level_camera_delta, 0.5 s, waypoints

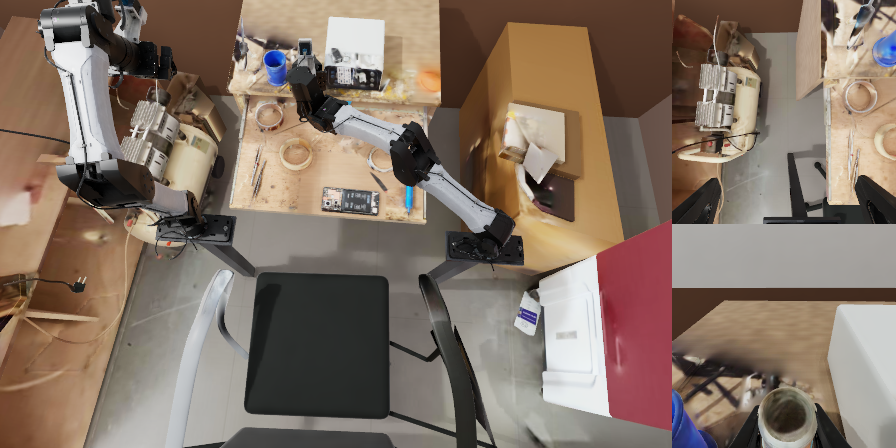R -71 843 755, -4 15 99, 100 2 4, 35. L -403 672 573, 2 89 45, 100 1 -6, 95. Camera 985, 1 95 30, 100 -1 0

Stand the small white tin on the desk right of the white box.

R530383466517510525465 L500500500
